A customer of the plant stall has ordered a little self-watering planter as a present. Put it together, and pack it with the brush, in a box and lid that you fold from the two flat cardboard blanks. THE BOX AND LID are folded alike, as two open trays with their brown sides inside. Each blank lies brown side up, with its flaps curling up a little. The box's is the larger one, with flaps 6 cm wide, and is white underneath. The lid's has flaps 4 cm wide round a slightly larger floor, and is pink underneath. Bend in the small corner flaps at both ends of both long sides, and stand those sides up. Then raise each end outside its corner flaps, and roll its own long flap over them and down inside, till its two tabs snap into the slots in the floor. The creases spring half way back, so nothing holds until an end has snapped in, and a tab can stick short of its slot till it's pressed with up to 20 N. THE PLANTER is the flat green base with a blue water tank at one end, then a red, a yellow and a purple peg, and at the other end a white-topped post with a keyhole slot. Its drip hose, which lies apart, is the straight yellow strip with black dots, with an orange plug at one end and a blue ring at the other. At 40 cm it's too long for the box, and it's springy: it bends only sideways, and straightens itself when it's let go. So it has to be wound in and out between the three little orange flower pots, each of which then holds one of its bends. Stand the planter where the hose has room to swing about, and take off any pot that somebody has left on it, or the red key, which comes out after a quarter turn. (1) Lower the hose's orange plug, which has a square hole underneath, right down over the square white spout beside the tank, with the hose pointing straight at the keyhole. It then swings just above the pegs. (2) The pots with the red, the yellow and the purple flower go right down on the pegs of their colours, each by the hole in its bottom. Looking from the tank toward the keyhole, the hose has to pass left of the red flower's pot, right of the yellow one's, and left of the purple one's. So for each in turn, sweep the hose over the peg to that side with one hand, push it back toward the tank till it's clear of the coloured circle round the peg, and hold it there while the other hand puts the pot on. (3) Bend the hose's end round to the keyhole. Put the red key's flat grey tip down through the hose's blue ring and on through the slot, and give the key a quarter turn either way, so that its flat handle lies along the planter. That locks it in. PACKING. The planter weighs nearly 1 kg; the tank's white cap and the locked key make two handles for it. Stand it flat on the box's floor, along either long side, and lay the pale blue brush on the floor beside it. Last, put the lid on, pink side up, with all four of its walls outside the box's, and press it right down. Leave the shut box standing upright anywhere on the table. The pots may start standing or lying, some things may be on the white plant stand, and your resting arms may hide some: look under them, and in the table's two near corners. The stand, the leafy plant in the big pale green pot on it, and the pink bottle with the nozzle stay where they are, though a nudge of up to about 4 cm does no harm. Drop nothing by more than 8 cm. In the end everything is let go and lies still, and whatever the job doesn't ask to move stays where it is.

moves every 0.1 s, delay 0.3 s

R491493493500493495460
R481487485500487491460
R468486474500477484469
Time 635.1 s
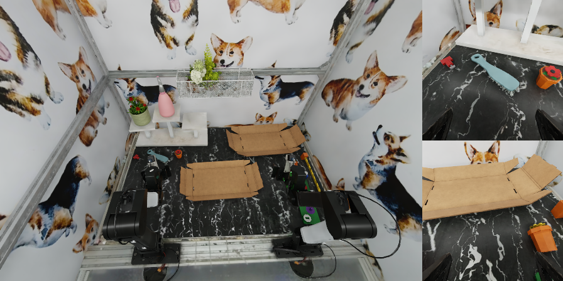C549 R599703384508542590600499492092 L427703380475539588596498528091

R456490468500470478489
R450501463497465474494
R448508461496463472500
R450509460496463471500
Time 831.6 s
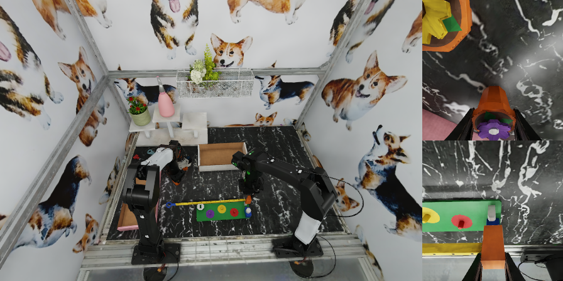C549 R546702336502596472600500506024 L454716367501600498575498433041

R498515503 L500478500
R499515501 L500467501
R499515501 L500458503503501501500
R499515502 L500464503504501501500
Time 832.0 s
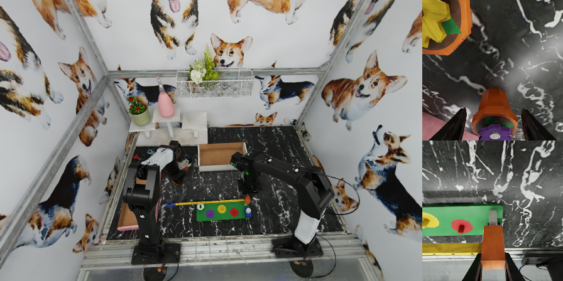C549 R545705336503596471600499506024 L454717367501600498575498433060

R500516501 L500473500503501501500
R500517502 L500480499503501501500
R501518503501500499490 L500483501503501501500
R501516503 L500483503504501501500
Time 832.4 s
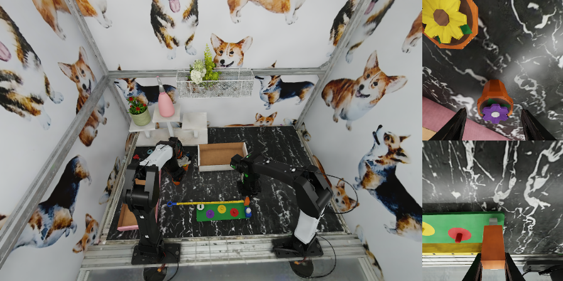C549 R545709336502596472600499506024 L454711367501600497575497434060

R501514503 L500483504505501501500
R500511502 L500483504505501501500
R500510502 L501483505505501501500
R500509502 L501483505505501501500
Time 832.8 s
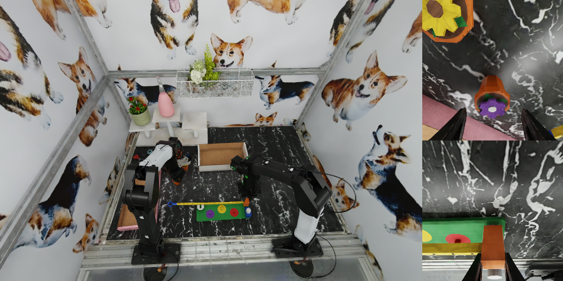C549 R545712336502596471600500505024 L454711366501600495575496434060

R500509502 L500483505505501501500
R500509502 L500483505505501501500
R500509502 L500483505505501501500
R500509502 L501483505505501501500
R500508502 L501483505505501501500
R501508502 L500484504505501501500
R501508502 L499487503504501501500
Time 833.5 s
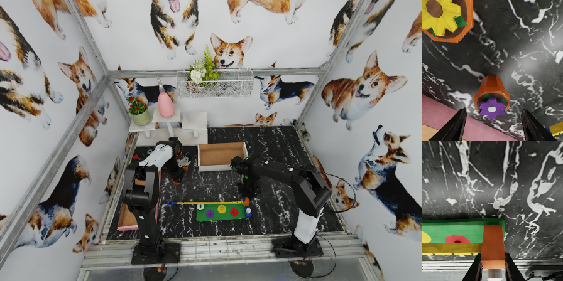C549 R545712336502596471600500505024 L454710366501600495575496434060

R500508502 L499488503504500501500
R500507502 L500488503503501501500
R500507502 L500488503503501501500
R501507502 L500488503504501501500
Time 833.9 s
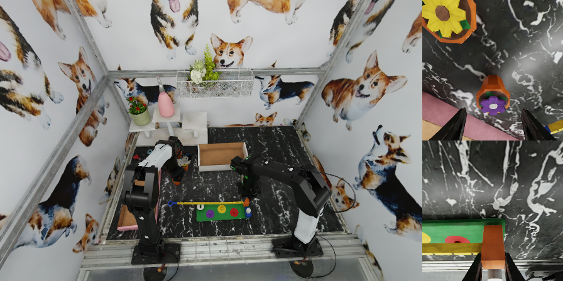C549 R545712336502596471600500505024 L454709366501600497575497434060

R500507502 L500489503504501501500
R500507502 L500489502504501501500
R500507502 L500489503504501501500
R500507502 L499489503504501501500
R500507502 L499490502503501501500
R500507502 L500490502503501501500
R500507502 L500490502503501501500
R500507502 L500490502503501501500
R500507502 L500490502503501501500
R501508503 L497486523508501497509
R501510504 L494483544512501492509
R502511504 L492481562516501488505
R503512505501500498490 L491488568515501487500
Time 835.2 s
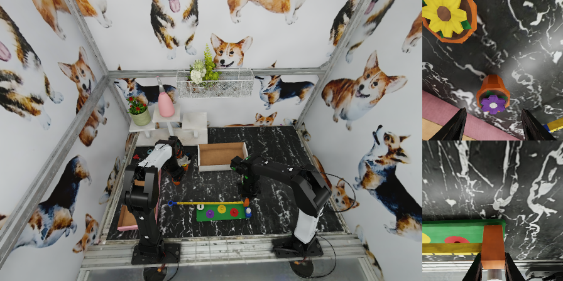C549 R545713336502596471600500505024 L454709367501600497575497433062

R503512504 L494495566514502486500
R503511504 L497495566514504485500
R503511504 L497495566515504484500
R503511504 L497495567517503484500
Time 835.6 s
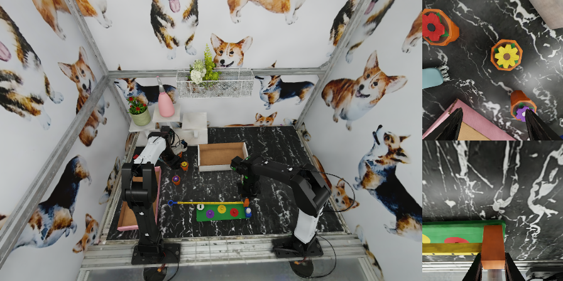C549 R545713336501596471600500504024 L450702384510599513575500434069

R503511504 L502507550512503488500
R502511504 L507519534508503493500
R503511504 L509517519504503496500
R503511504 L506511513503502497500
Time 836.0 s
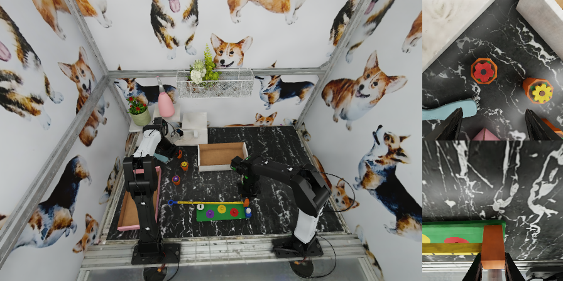C549 R545713336501596471600500504024 L447701403524594526575499434069

R503511504 L504505509503502498500
R502511504 L504502508503502499500
R502511504 L504502508503502499500
R503511504 L503503508503501499500
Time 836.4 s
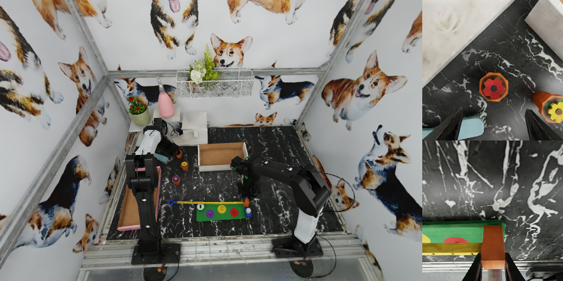C549 R545713336501596471600500504024 L447705408527592528575498433069

R503511504 L503503508503501499500
R503511504 L503503507503501499500
R502511504 L503503506
R503511504 L503503506
R503511504 L503503505
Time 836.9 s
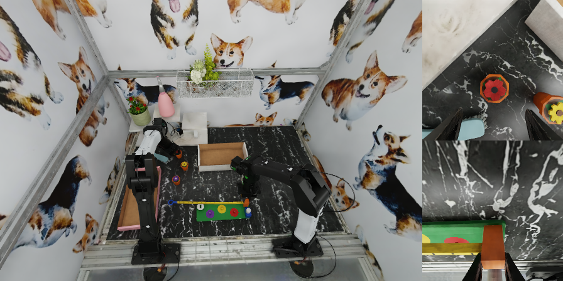C549 R545713336501596471600500504024 L447705408528592528574498433069

R503511504 L503503505
R503511504 L503503505
R503511504 L503503505
R503511504 L503503505
R502511504 L503503505
R502511504 L503504504
R503511504 L503504503
R503511504 L502505501
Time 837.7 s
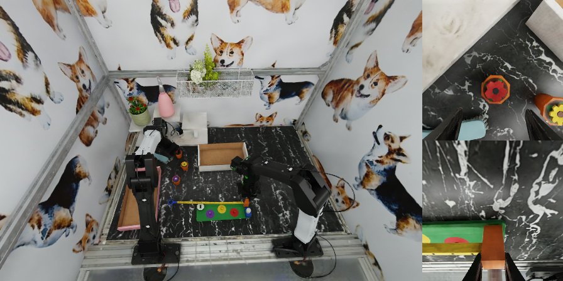C549 R545713336501596471600500504024 L447704409528591529574499433069

R503511504 L501505500
R503511504 L501505499
R503511504 L501506499
R502511504 L501506499
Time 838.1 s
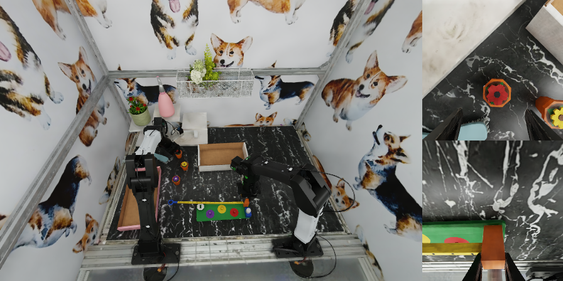C549 R545713336501596471600500504024 L448704410528591531574500433069

R502511504 L501506499
R503511504 L501506499
R502506503501499499514 L504515500498502500500
R501501501500499500514 L508524500498503500500
R501491502500499500512 L509529501
R501480503 L508530502
R501468505 L506527504
R501459507 L504524506
R503467503 L502517505
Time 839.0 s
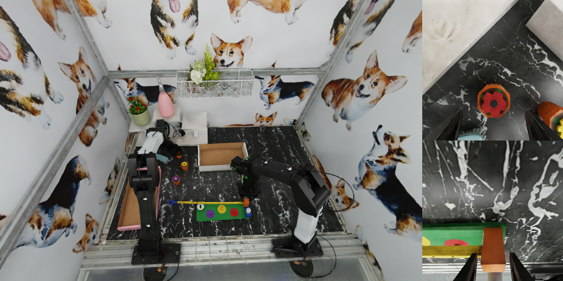C549 R545713337501596471600500504036 L450710410529591529573499431069

R506478498 L501510503
R508487495 L500505501
R507489496 L500503500
R505490498 L500503499
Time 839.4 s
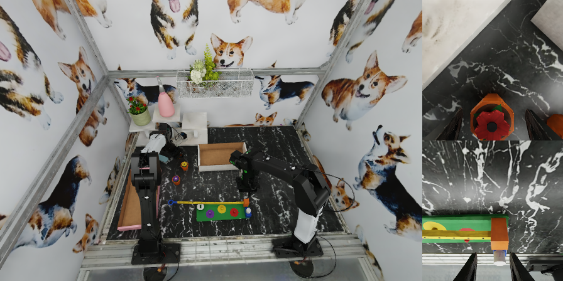C549 R543706340500596472600501504036 L451716412529591529572499430069

R504490499 L500503498
R504490499 L500503498
R504490500 L500503498
R504490500 L500503498
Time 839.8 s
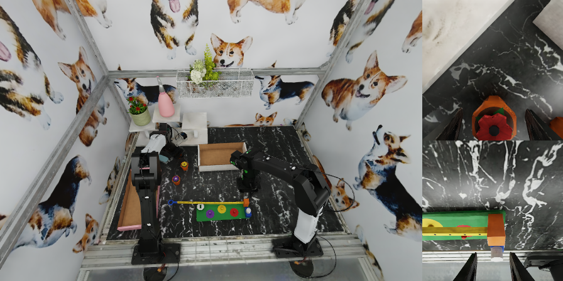C549 R544705339501595470600500504036 L451717412529591530572499430069

R503490500 L500503498
R503490500 L500503498
R503490500 L500503498
R503490500 L500503499
R503490500
R503491500
R502492501
R501494501
R500495501
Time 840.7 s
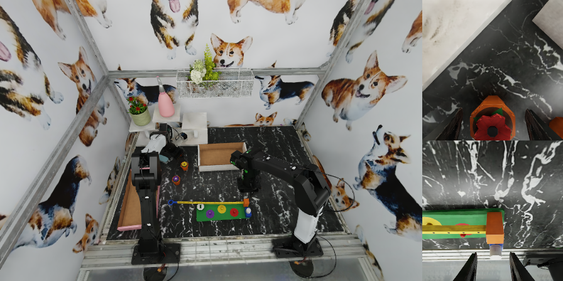C549 R545705338502595470600499505036 L451717412529591529572499430069

R500495501
R500495501
R500495501
R500495501
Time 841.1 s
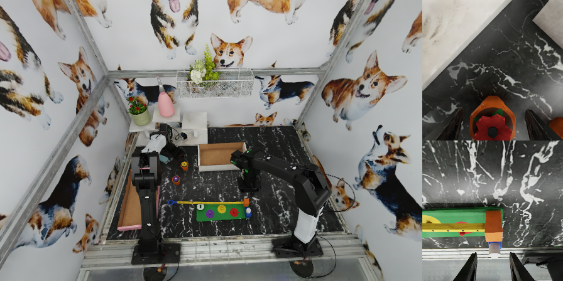C549 R545704338502595469600499505036 L451717412529591529572499431069

R500495501
R500496501
R500498501
hold
R480502499504488503500 L500499500500500500460
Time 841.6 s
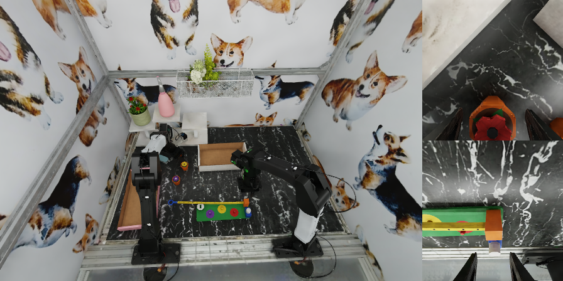C549 R545703338502595470600500505036 L451717412529591529572499431069

R461503497507475506500 L500499500500500500460
R444505496509464509500 L500499500500500500460
R436510496509459510500 L500500500500500500460
R437516499509459509500 L498485497500500500460
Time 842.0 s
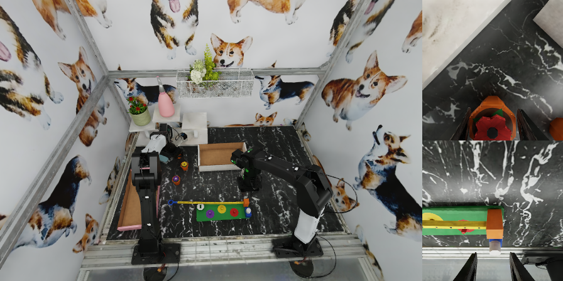C549 R543702338501596472600502510036 L451717412529591529572499431046

R438517500510459509500 L496470495500500500460
R437516500511458510500 L485463476
R436515499511457511500 L475457460
R435515499511457511500 L464454447503500500490
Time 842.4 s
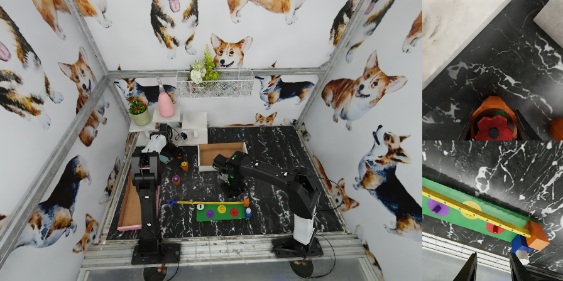C549 R524702335500598482587509549036 L451717412529591528572498431041

R435516499511456510500 L459452446505501499490
R434517499511456510500 L473463467506502499490
R434517498511456510500 L490475483505504499490
R434518497511455510500 L501485496504504499490
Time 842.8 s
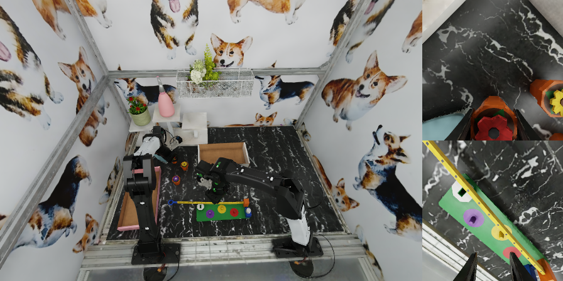C549 R505703333494599491557511581036 L444711398529593524574495433041

R433518495511455511500 L506489497503504498490
R453517496508468507500 L505488498503503499490
R473516497504480504500 L504488498503503499490
R489514499502490501500 L504487499503503499490
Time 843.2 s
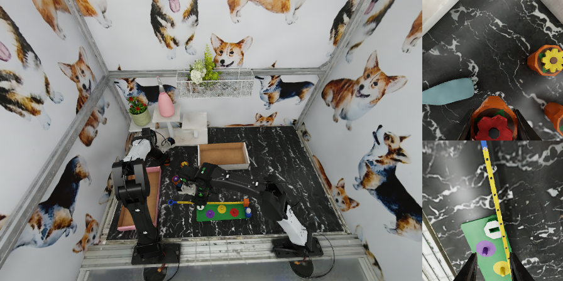C549 R486704332486599497516506599036 L438706392528592527574497433041

R492513501501495501500 L503487499503503499490
R492513501 L503487499503502499490
R492513501 L503487499503502499490
R492513501 L503487499503502499490
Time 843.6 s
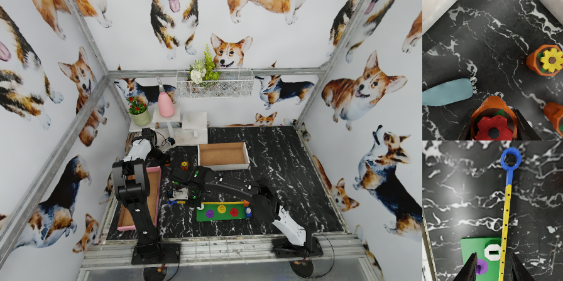C549 R478705331482598498495501600036 L438706392528592527574497432041

R492513501 L503488498503502499490
R492513501 L503487499503502499490
R493513501 L503488499503502499490
R495511500 L503487499503502499490
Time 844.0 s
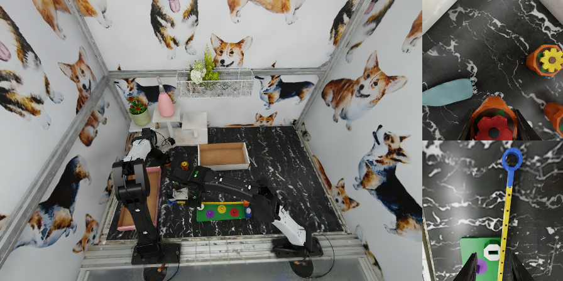C549 R478705331482598499493500600036 L438706392528592527573497432041

R497506499 L503487499503502499490
R499501499 L503487499503502499490
L503487499503502499490
R500500498 L503487499503502499490
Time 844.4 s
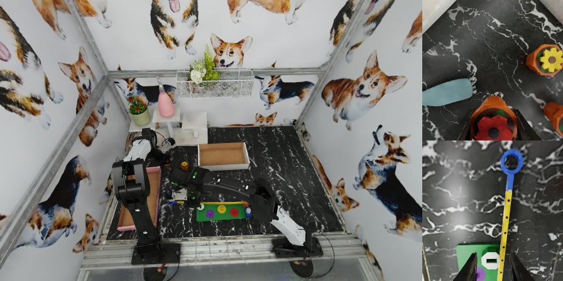C549 R477708331481598499493500600036 L438707391528592526573497432041

R501500498 L503487499503502499490
R501500498 L502488499503501499490
R501500498 L502492499
R501500498 L501496499
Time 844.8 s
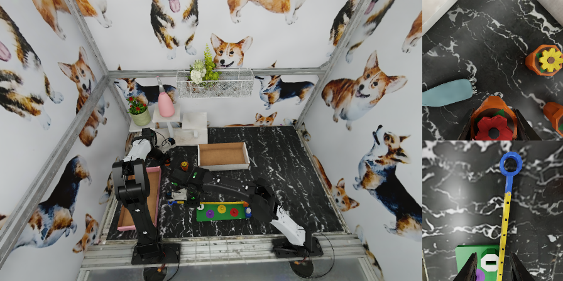C549 R476708331481598499493500600036 L438706391529592527573497432041

R501500498 L501498499
R501500498 L500498499
R501500498 L500498499
R501500498 L500498499
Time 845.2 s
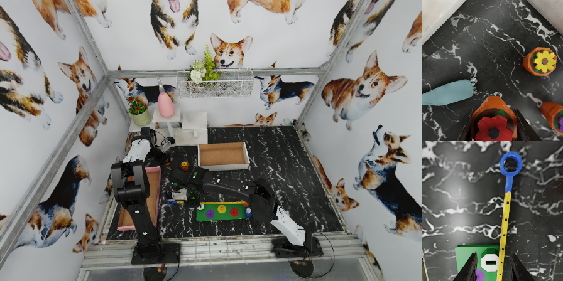C549 R476708331481598499493500600036 L439704391530591528572498431041

R501500498 L501498499
R501500498 L501498499
R501500498 L500498500
R501500498 L500497500
R500505504 L500497500
R500510511 L500497500
R500516513 L500497500
R499521513 L500497500
R499523511 L500498500
R499526507
R501520497499497500500
R501512490499495500500
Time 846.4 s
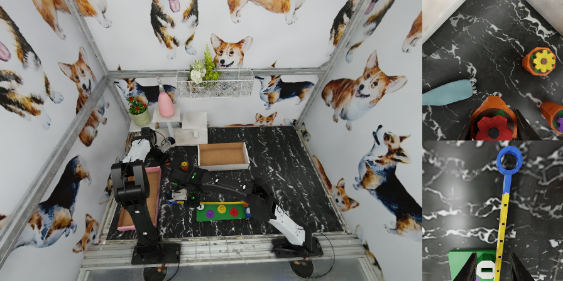C549 R476712333482598499492500600036 L439704391530591529572498431041

R504504476499488501500
R505497462500483502500
R510489453500477502500
R509477453501474505500
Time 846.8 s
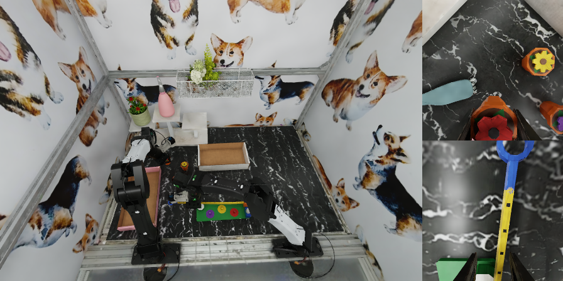C549 R478719333484599498490500599036 L439703391530591529572498431041

R520479461501471503500
R530484470502469501500
R536487476503467500500
R538488477504466500500
